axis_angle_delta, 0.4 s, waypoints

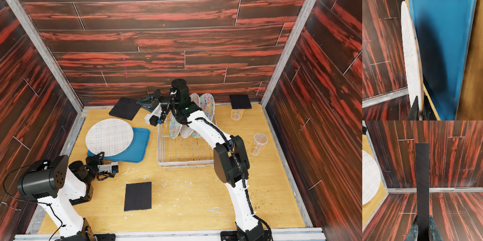R 454 104 335, 6 100 -4, 3 4 100, 12. L 380 336 56, 95 -13 -29, -27 15 -95, 6. Camera -110 -69 898, 64 0 -77, -2 -100 -2

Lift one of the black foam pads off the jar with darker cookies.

right position: 0.0 2.3 -0.4; rotation: 0.61 -0.41 0.67 3.2; gripper: 0.0
left position: -2.4 -2.5 -2.9; rotation: -0.56 0.56 -0.62 9.3; gripper: 0.0
